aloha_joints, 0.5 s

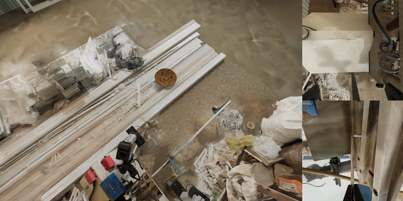R joints 35 120 26 60 -51 65, 206 -4 62, -2 94 -34, -4 -35 -94, 4. L joints 13 76 97 -85 7 10, 268 350 366, 46 -2 -89, 0 -100 3, 95. Camera 77 8 1524, -27 -32 -91, -76 65 0
[0.231, 1.321, 1.690, -1.476, 0.131, 0.182, 1.00, 0.613, 2.091, 0.453, 1.055, -0.895, 1.143, 0.05]

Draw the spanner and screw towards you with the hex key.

[0.231, 1.321, 1.690, -1.476, 0.131, 0.182, 1.00, 0.622, 2.086, 0.423, 0.998, -0.936, 1.120, 0.00]
